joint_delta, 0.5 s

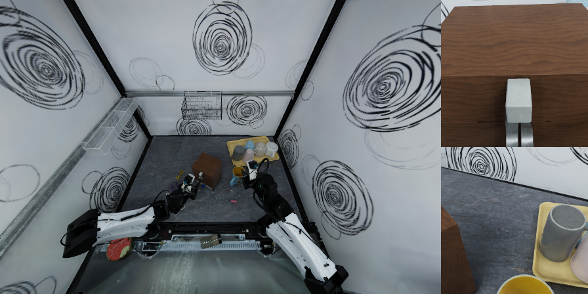R joints 27 31 35 -22 5 2, 241 -197 261, 88 35 -31, 37 -93 0, 30. L joints -62 56 16 23 -33 -8, 224 75 172, 86 -46 -24, -48 -88 -3, 39. Camera -121 -57 892, 64 -1 -77, -1 -100 1

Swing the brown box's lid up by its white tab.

R500500500500500500501 L539573533586537514500
